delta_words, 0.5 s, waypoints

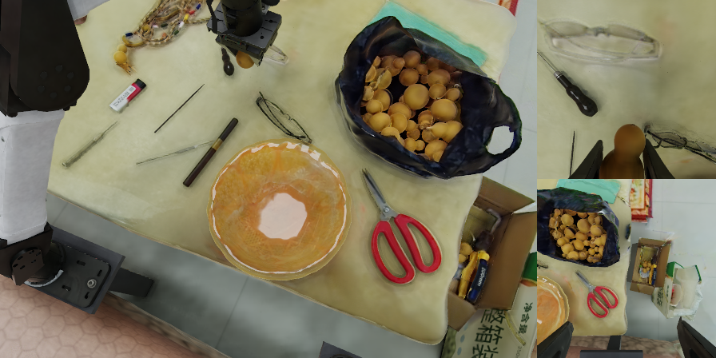R 318 263 122, 18 88 45, 93 1 -38, 92. L -36 497 435, 4 99 12, 91 2 -42, 34. Camera 576, 0 93 37, 100 0 0

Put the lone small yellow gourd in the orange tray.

R right 0 L right 8 up 18 away 6 tipaway 2 tipright 2 close 6
